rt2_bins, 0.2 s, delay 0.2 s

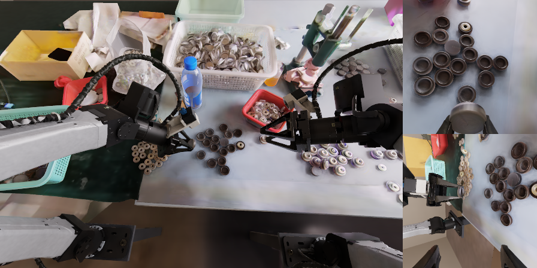R 260 -151 170, 13 86 -49, 6 -50 -87, 61. L 265 60 87, 5 -72 -69, -95 -25 18, 29. Camera 55 2 550, 47 4 -88, 4 -100 -2

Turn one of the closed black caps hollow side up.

0 127 146 117 151 134 133 90 125 124 130 102 122 122 193
